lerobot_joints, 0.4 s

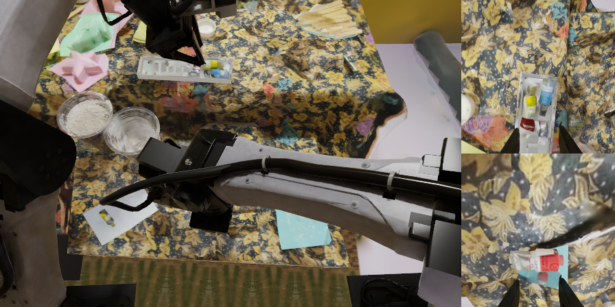R joints 64 124 94 -61 0 -16, 178 53 18, -2 -2 -100, 98 -18 -1, 35. L joints -20 132 141 -88 28 65, 424 79 190, 2 -49 -87, -100 -5 0, 34. Camera 71 40 562, 39 -3 -92, -3 -100 2
{"right_j1.pos": 63.6, "right_j2.pos": 124.4, "right_j3.pos": 94.1, "right_j4.pos": -61.4, "right_j5.pos": 0.4, "right_j6.pos": -15.7, "right_grip.pos": 38, "left_j1.pos": -19.6, "left_j2.pos": 132.3, "left_j3.pos": 141.3, "left_j4.pos": -87.6, "left_j5.pos": 27.8, "left_j6.pos": 64.9, "left_grip.pos": 38}

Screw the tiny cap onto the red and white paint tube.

{"right_j1.pos": 63.6, "right_j2.pos": 124.4, "right_j3.pos": 94.1, "right_j4.pos": -61.4, "right_j5.pos": 0.4, "right_j6.pos": -15.7, "right_grip.pos": 38, "left_j1.pos": -19.9, "left_j2.pos": 120.0, "left_j3.pos": 126.5, "left_j4.pos": -81.2, "left_j5.pos": 20.2, "left_j6.pos": 44.7, "left_grip.pos": 39}
